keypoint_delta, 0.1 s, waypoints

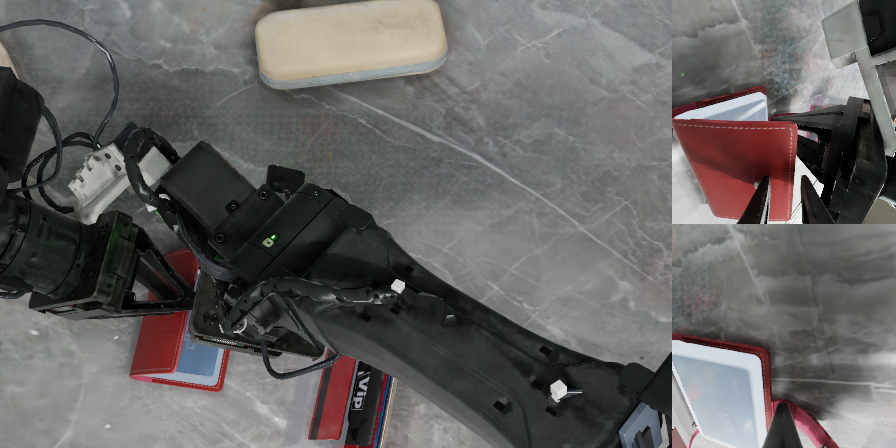R -75 737 179, -25 97 3, 96 25 -14, 0. L -130 678 188, 71 69 -13, 69 -72 -11, 23. Camera 752, 0 94 35, 100 0 0

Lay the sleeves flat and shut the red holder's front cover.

R501502500496499499504501497 L510509499488514501501498499
